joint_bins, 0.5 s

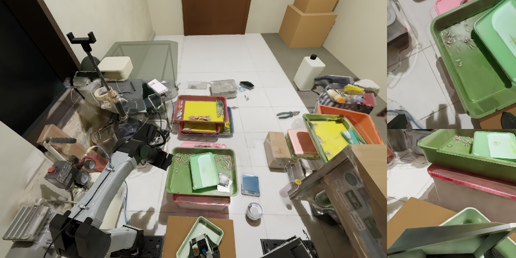R joints 112 118 63 -37 66 93, 20 52 245, 86 33 -40, 36 -93 0, 68. L joints -14 78 75 -62 5 11, 305 223 404, 39 -18 -90, -42 -91 0, 91. Camera -69 48 1041, 65 4 -76, 3 -100 -3

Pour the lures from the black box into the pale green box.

134 145 138 102 148 163 176 128 128 128 128 128 128 254
